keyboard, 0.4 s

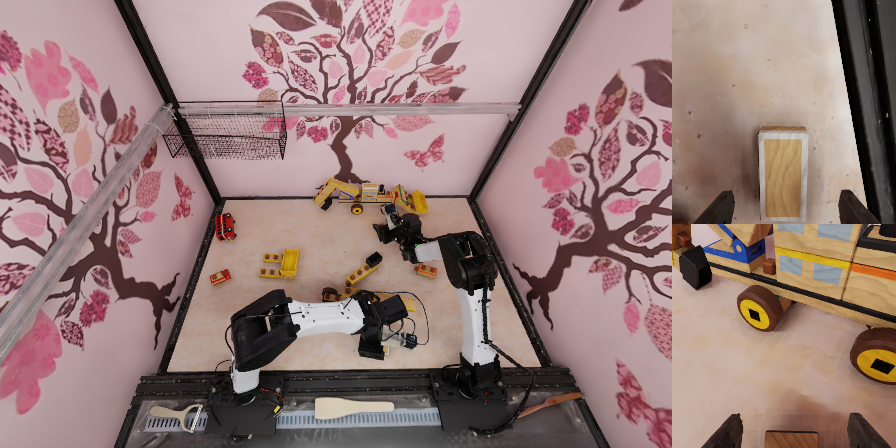R 183 840 691, -44 38 81, 87 -2 49, 59. L 122 846 231, 25 97 -6, -23 0 -97, 59. Camera 887, 0 77 63, 100 0 0

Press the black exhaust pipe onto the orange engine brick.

R> f2 x3
